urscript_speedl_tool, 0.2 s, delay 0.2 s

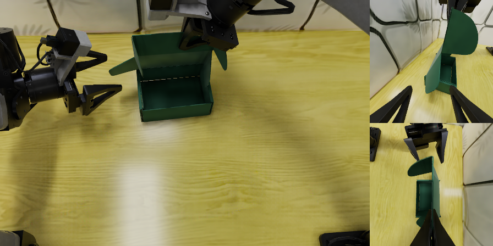R 25 454 362, -53 84 -2, -14 -6 99, 2. L -117 529 346, 87 26 42, 44 -2 -90, 74. Camera 642, 5 91 42, 100 -6 0

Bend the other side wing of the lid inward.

speedl(in_tool([0.000, 0.000, 0.000, 0.00, 0.00, 0.00]), a=5) # right
rq_move(255) # right
speedl(in_tool([0.001, 0.019, 0.018, 0.00, 0.00, 0.00]), a=5) # left
rq_move(46) # left
